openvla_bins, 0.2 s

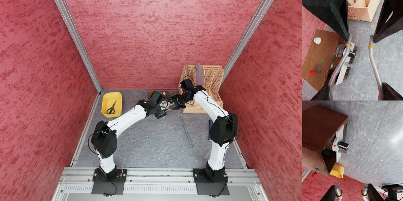R 149 39 879, -53 40 75, 27 91 -30, 46. L 68 52 845, 37 6 93, 40 89 -22, 77. Camera 891, 1 -63 -77

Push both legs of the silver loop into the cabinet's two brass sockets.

128 128 128 128 128 128 0 128 128 128 128 128 128 101
